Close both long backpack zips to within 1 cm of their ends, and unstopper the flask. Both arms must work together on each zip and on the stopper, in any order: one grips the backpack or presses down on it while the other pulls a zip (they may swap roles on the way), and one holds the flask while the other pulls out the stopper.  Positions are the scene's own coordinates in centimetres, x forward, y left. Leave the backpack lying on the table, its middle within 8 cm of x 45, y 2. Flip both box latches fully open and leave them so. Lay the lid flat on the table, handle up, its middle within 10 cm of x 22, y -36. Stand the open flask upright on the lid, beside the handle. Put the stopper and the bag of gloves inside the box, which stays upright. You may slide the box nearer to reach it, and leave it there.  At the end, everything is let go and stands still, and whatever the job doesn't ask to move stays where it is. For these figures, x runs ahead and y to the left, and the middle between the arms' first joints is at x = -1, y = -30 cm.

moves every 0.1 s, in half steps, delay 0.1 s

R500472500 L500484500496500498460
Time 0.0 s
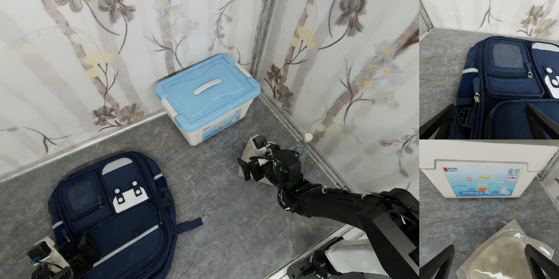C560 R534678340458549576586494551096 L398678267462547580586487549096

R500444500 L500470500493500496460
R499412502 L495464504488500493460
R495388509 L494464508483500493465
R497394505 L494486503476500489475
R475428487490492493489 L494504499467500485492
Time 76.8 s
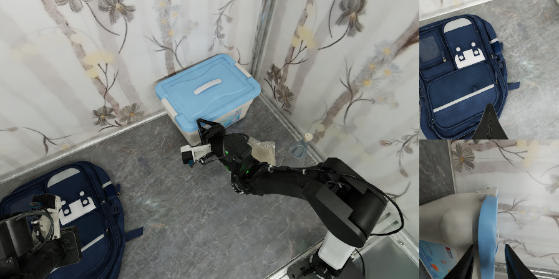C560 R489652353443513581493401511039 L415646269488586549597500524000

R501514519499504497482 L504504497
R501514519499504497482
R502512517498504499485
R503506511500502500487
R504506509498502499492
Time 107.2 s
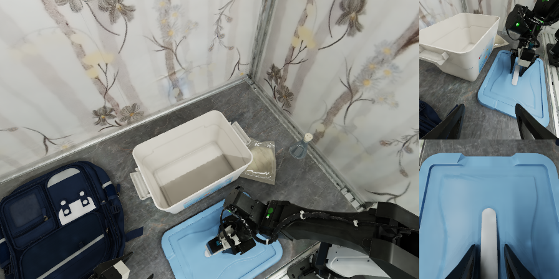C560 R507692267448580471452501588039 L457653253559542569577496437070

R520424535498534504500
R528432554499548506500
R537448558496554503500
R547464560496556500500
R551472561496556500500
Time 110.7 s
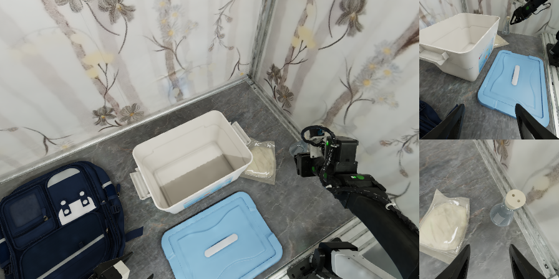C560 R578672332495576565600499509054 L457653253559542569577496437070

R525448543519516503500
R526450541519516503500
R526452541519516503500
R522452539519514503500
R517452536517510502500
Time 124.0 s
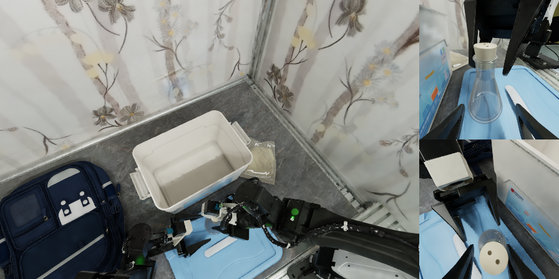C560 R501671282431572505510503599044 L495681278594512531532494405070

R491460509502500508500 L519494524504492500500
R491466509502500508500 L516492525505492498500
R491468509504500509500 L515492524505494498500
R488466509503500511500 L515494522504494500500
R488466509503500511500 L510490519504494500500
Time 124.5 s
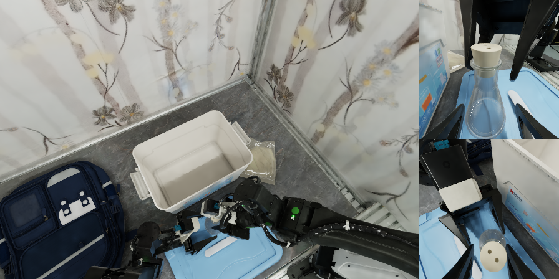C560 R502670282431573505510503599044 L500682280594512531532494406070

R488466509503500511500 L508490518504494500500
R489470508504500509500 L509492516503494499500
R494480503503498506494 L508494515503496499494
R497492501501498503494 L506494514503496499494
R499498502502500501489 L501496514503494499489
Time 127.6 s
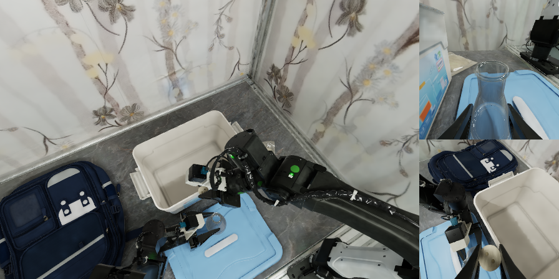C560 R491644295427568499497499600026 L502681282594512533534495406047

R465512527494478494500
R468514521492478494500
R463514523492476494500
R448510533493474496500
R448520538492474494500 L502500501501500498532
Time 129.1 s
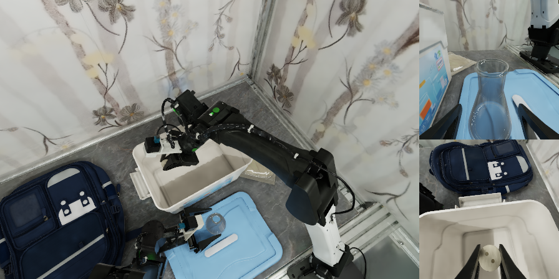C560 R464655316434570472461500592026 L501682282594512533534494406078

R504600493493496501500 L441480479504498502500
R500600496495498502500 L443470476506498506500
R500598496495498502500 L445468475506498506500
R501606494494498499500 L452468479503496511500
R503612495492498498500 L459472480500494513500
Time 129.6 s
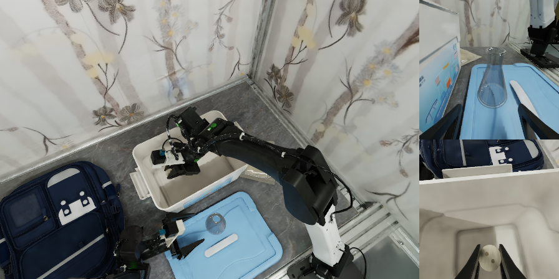C560 R464670316434569472460499592026 L488680278592514537539494408078

R505606491492498498500 L467474482497494514500
R507596490492498498500 L467468482494492515500
R508582489492498498500 L462466482491490518500
R508570489492498498500 L462456482490490515500
R509564487490498497500 L464454483491490513500
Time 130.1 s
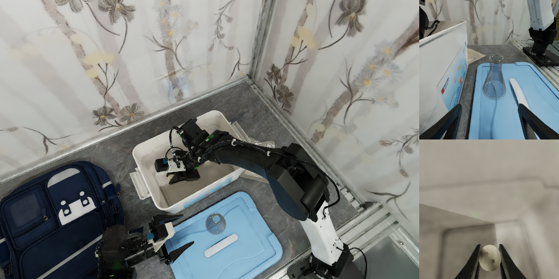C560 R464684316433569472460498592026 L481672276588522542544497410078

R513562484489498494500 L472460485490494510500
R514552483489498494500 L482476491492496507500
R517546482488498493500 L487476495494498506500
R518540480488498493500 L490476497
R518540480488498493500 L489468499
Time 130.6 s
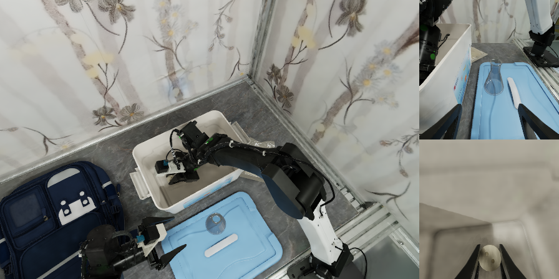C560 R463687317432568473461497592026 L476666273586528543546494412078

R519542478488498493500 L490462501
R519542478486498492500 L490464501
R517536482489498492500 L493468501
R511522488491498495500 L493468501
R508506493 L496466500
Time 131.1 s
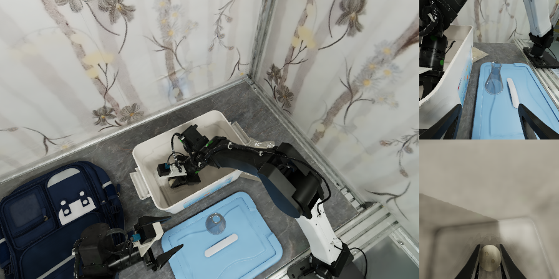C560 R464691315434569470460501592026 L475662273585529544547494412078

R506500497 L495466502
R505500498 L497470501507500499500
L499476502505500498500
L499478502
L499480502
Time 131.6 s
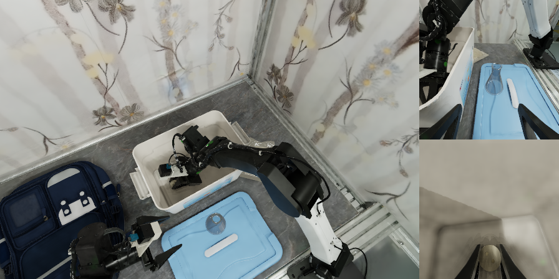C560 R465692315434568468459503591026 L474660273585529544548494412078

L500480500507502499500
L500480500
L502484501
L501490503
L501496503
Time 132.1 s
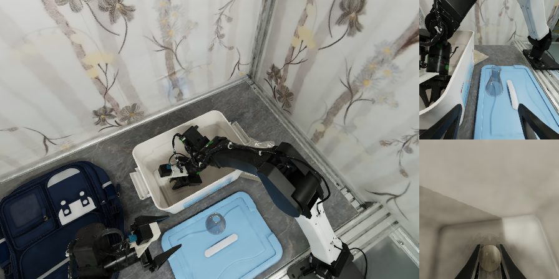C560 R465692314434569468459503591026 L474658272585528544547495412078

hold
hold
hold
R499498502502500501519
R499498502502500501519
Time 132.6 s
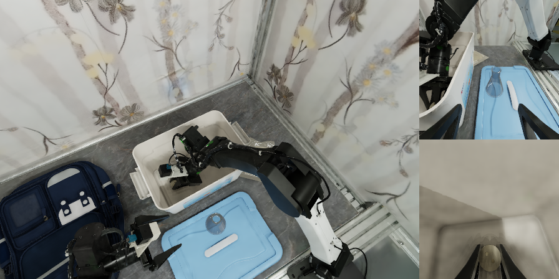C560 R465692314435569468459503591028 L474658273585528544547496412078

R499498502502500501513
R499496502
R499464502
R499434502
R498390504
R492346507505502503500
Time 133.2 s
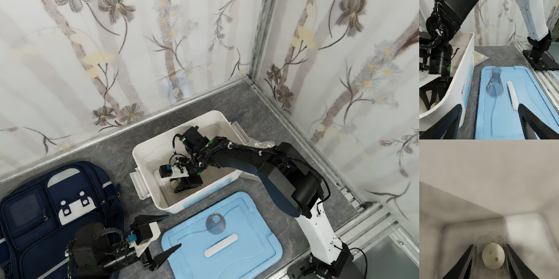C560 R466692313436569467459506591043 L474657273585528544547496412078

R491316509506502506500
R498316504505502503500
R508336498
R517356493495506493500
R537394499488520484500
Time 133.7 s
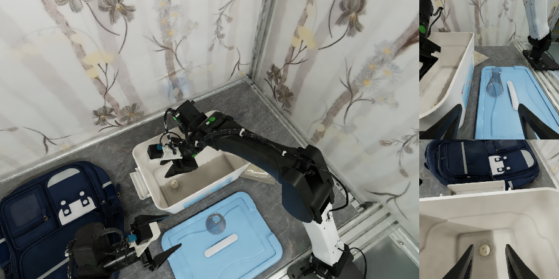C560 R463661317433567470459500591043 L474657273585528544547496412078

R552422505484532480500
R568450516479544475500
R572454527481550476500
R573460533484552475500
R575468534484552475500
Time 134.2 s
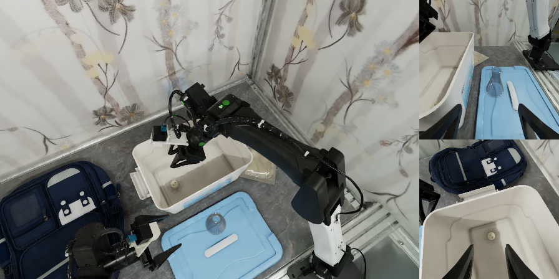C560 R471649320434571475477512597043 L474657273585528544547496412078

R576478532484552475500
R580484532484552475500
R582484533484552475540
R583482536485552476540
R584486534485552476523
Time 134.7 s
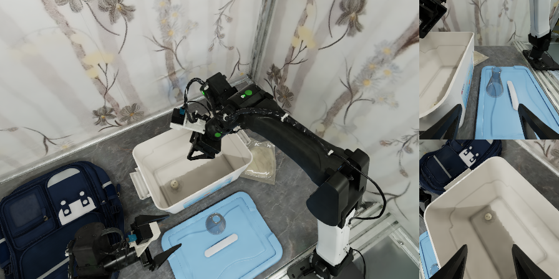C560 R486647327439578486508525597072 L474658273585528544547496412078

R588488531485550476500
R589490529485550478500
R589490532486552479500
R590492530487552477500
R589492529487552477500
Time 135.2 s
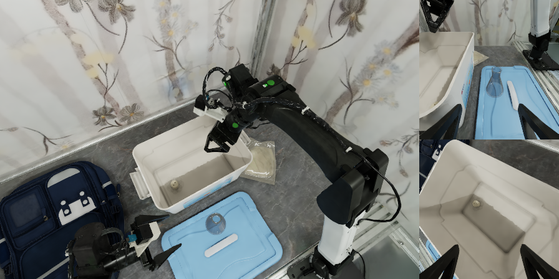C560 R501648334446584494540532586084 L474658273585528544547496412078

R589494529487552477500
R590494528487552477500
R590494528489552478500
R590494528489550478500
R588496527491550479500
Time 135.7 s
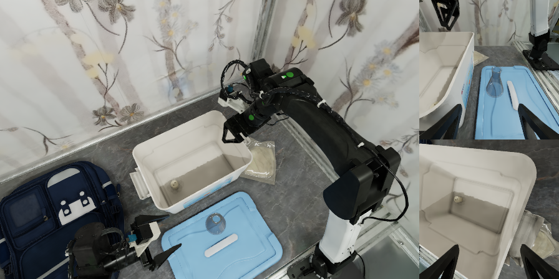C560 R518650340456590499567533566084 L474658273585528544547496412078

R586498526489550478500
R580504525490552476500
R577510526490552476500
R573518525488550475500
R570528526486550475500
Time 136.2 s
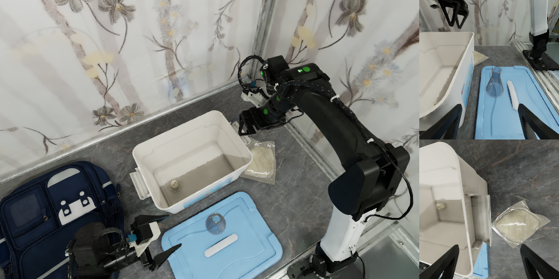C560 R532652345466594503586530541084 L474658273585528544547496412078

R565540523485550474500
R560550523483550473500
R556554519484550471500
R553560515482550470500
R540546510485538476500
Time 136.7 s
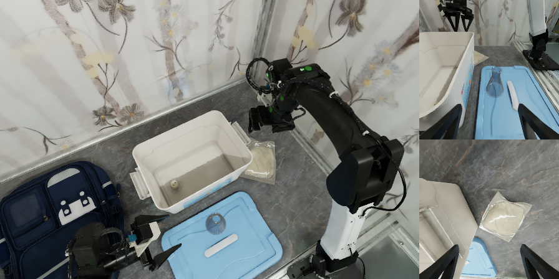C560 R542660348479598501597521512084 L474658273585528544547496412078

R536546506485534476500
R532544504487530477500
R531542501487530477500
R530538500489526478500
R528534499490522481500
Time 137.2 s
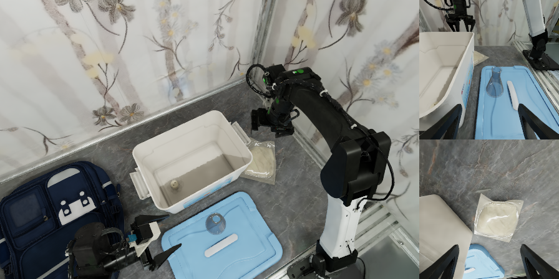C560 R546667349487599496599513494084 L474658273585528544547496412078

R526530498492520482500
R523528499492518482500
R523528499492516482500
R523528499492516482500
R523526499492514482500
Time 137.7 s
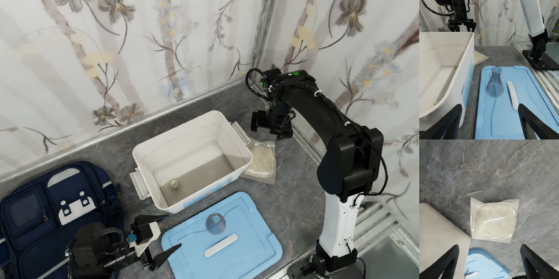C560 R547672349491599493598508484084 L474658273585528544547496412078

R521518500494512486500
R519512499496508486500
R517506498498506487500
R516504500498504487500
R516504500497504489500
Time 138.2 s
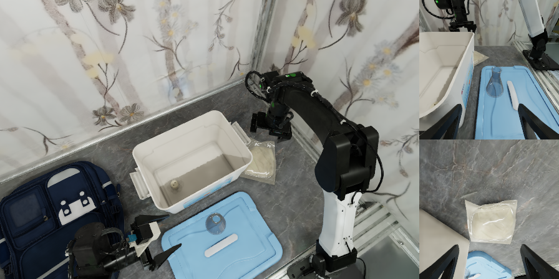C560 R548674349493599491598505480084 L474658273585528544547496412078

R516504500499504490500
R513502500499504490500
R508498502501502494500
R505498503
hold
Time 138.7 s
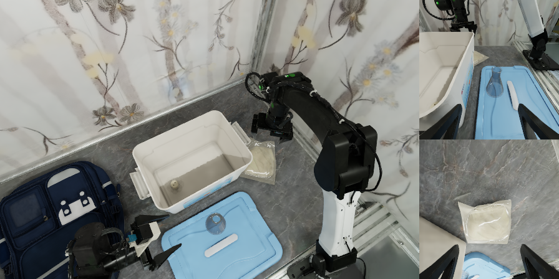C560 R550675348498599490598500478084 L474658273585528544547496412078

hold
hold
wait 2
R495518493502498501500
R492534485502494501500
R486560472504492500500
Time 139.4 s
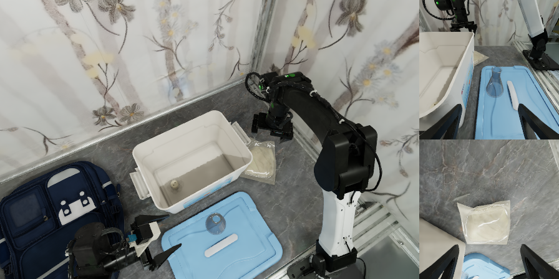C560 R550676348498599489598499478084 L474658273585528544547496412078

R480560473511490501500
R475540487517490502500
R472522505522490505500
R476516515521494507500
R482516513518496505500
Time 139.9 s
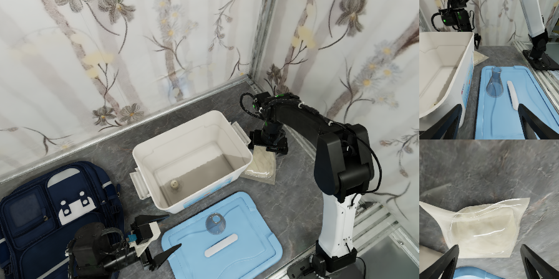C560 R549690341501599486598497482084 L474658273585528544547496412078

R484514509513496505500
R485506508513496505500
R486506504510496503500
R487506500508496502500
R487508500508496502500
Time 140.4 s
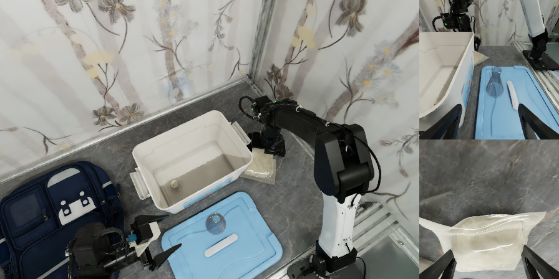C560 R548694342500600490598499482084 L474658273585528544547496412078

R488512498506496501500
R490512497506498501500
R489510499505498503500
R490508497504498502495
R490504497504498502495
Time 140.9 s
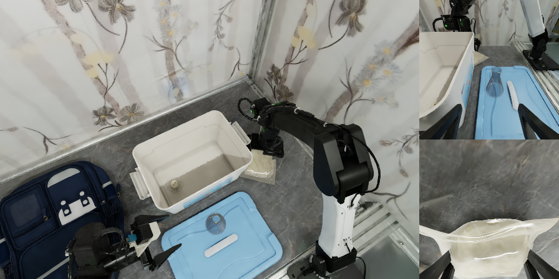C560 R548696343499600492599499483083 L474658273585528544547496412078

R491504495504498502492
R492504494502498501492
R492504494502498501492
R493504492502498501492
R493502492500498500492
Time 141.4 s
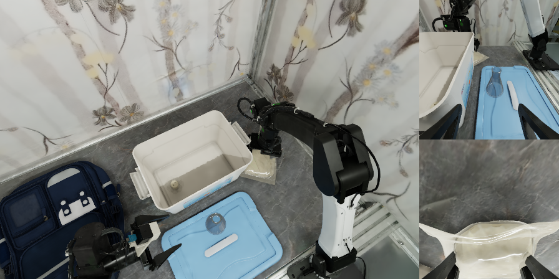C560 R547696343499600493599500483070 L474658273585528544547496412078

R496502491500498500492
R498502492498498499492
R500502491498498499492
R502502492497500501492
R504502493497500501492
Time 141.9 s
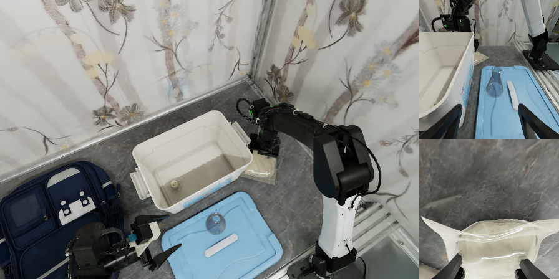C560 R546696343499600495599500484057 L474658273585528544547496412078

R503502495497500501492
R502502496496500500492
R502502496497500501492
R502502496497500501492
R500502496497500501492
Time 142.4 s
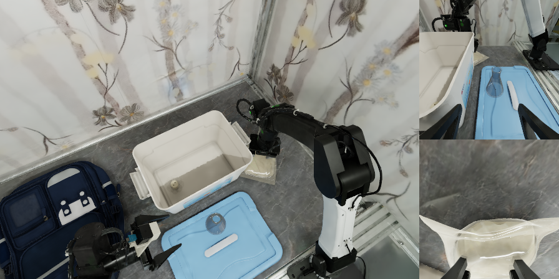C560 R547696343499600495599500484045 L474658273585528544547496412078

R499502497497500501492
R499502497497500501495
R499502497497500501495
R499502497497500501506
hold
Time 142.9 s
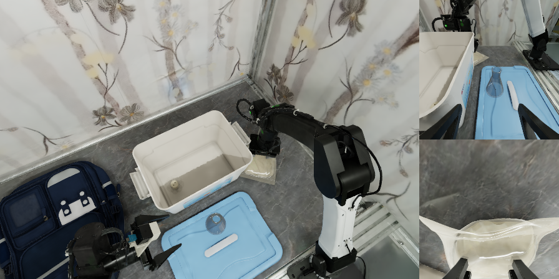C560 R547696343499600495599500484043 L474658273585528544547496412078

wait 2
R506476501497498501500
R512452507
R518422512503484504500
R521398525513472509500
R520388522517462514500
R515378519522454519500
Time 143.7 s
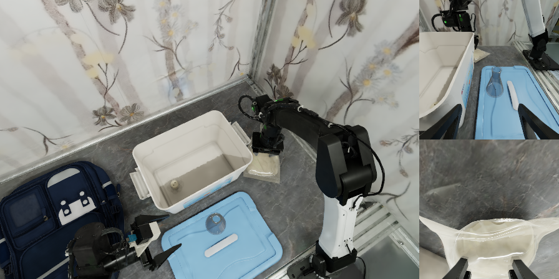C560 R549690341499599490600500491043 L474658273585528544547496412078

R503374515525450520500
R494380511527446521500
R486386504527446521500
R480388503527446521500
R471388503527446521500
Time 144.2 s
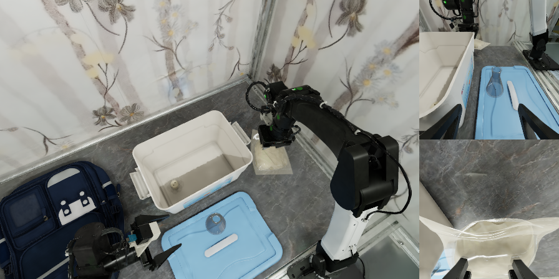C560 R549674341490599495598511519043 L474658273585528544547496412078

R464388503529446522500
R454392500529446522500
R447394497529446522500
R433398494531446523500
R427398492531446523500
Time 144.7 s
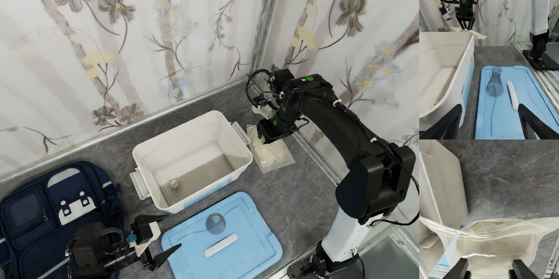C560 R543661341480598499586518548043 L474658273585528544547496412078

R421400491531446526500
R418400492531448526500
R414408490531448526500
R405412487530448528500
R431432493524462522500
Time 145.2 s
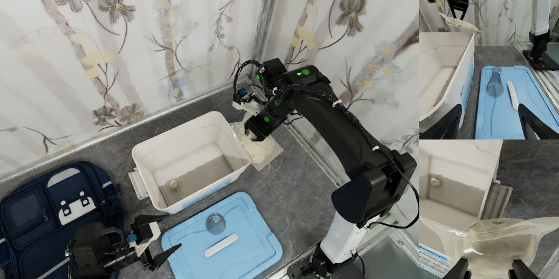C560 R529649338469595502564519574043 L474658273585528544547496412078

R431440497523462521500
R426446499523460521500
R437454503521468520500
R428458495520464522500
R422458497522460523500
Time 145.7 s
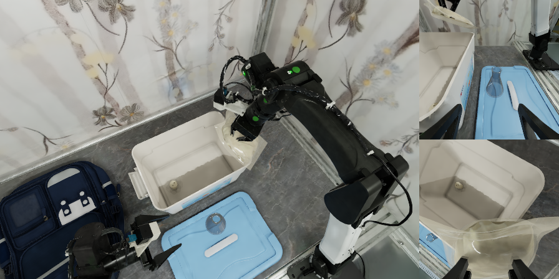C560 R517642335461592501544518588043 L474658273585528544547496412078

R406458497524454527500
R397460490526450528500
R402470488523448528500
R404474492524448531500
R409482496523448533500
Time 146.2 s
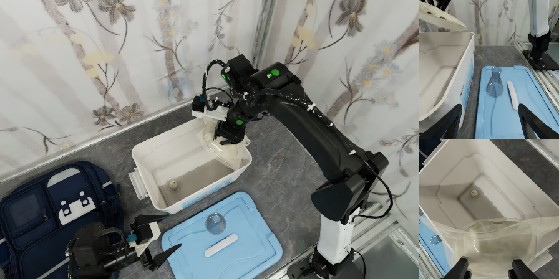C560 R501641332453588494518516597043 L474658273585528544547496412078

R413490497523448533500
R420508498523450533500
R428524500523452533500
R444542502524458519500
R458556507524466506500
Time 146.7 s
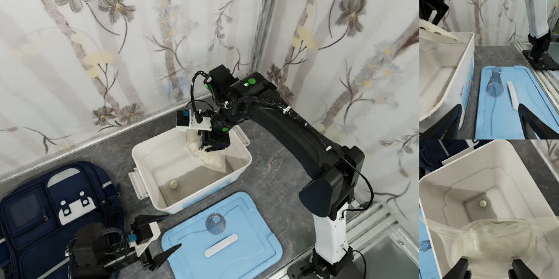C560 R490648328448584484488512599043 L474658273585528544547496412078

R468552512527472492500
R478546515531476480500
R487538520534480471500
R492530523536482467500
R499526520534482462500
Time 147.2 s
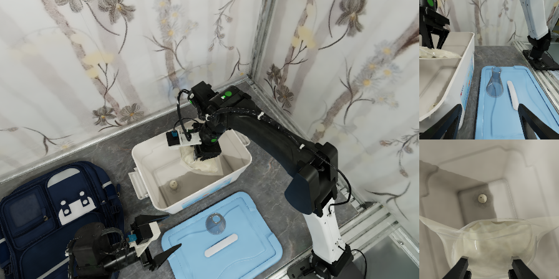C560 R485661328461591484473505596043 L474658273585528544547496412078

R504530518533484459500
R508534518533484456500
R512536516531484455500
R511548517527486462500
R511562517523488469500
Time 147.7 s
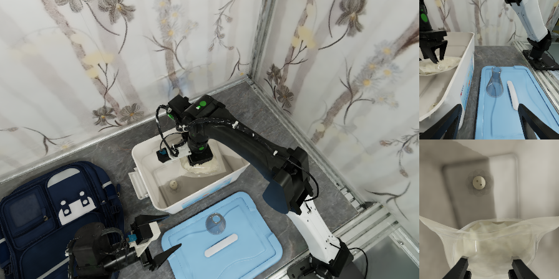C560 R485671328489599495463500593043 L474658273585528544547496412078

R509552516519492478500
R500558521516496491500
R489556524514496499500
R486552522513498505500
R478534524515498510500
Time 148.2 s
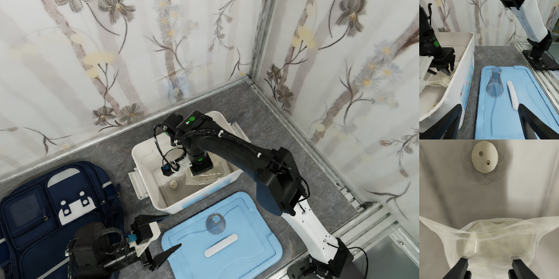C560 R490685327505600498460504591043 L474658273585528544547496412078

R476522523514498512500
R474510523514496512500
R474504523514498512500
R478502520512498511500
R481502519511498508500
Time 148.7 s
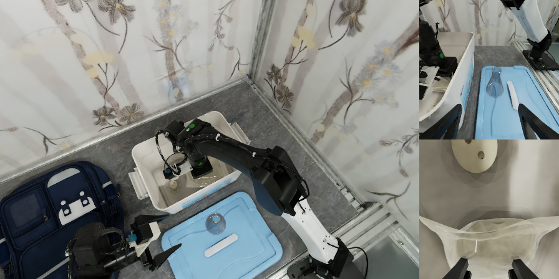C560 R489692327505600500460502591043 L474658273585528544547496412078

R482502517511496508500
R482502517511498508500
R483506514510498507500
R483498516510498507500
R481494515510498507500
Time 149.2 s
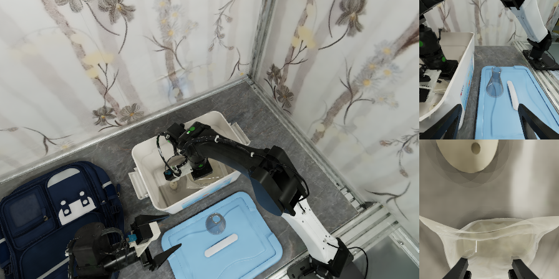C560 R489695328504600501459501591043 L474658273585528544547496412078

R481492515509498509500
R483492514507498508500
R483492514508498506500
R484492512508498506500
R484492512508498506500
R485492510506498506500
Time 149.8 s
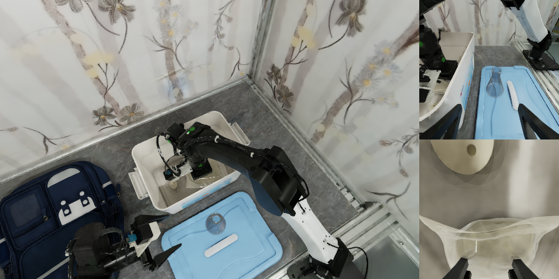C560 R489695328504600502459500591043 L474658273585528544547496412078

R488494509506498506500
R488494509506498506500
R491494509504498505500
R492494507
R494494506
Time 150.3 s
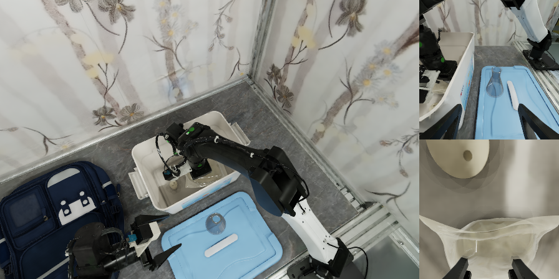C560 R488695329503600503458498591043 L474658273585528544547496412078

R495494504
R496494503
R497496501
R499496502
R500496500
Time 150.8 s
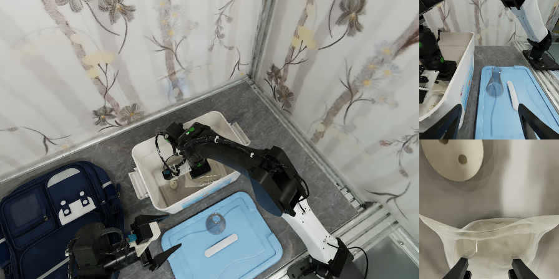C560 R487695329502600504458497591043 L474658273585528544547496412078

R500496500
R501496498
R501496498
R501496498
R501496498
R501496498
R501496498
R503496499
R504498497
R505500496
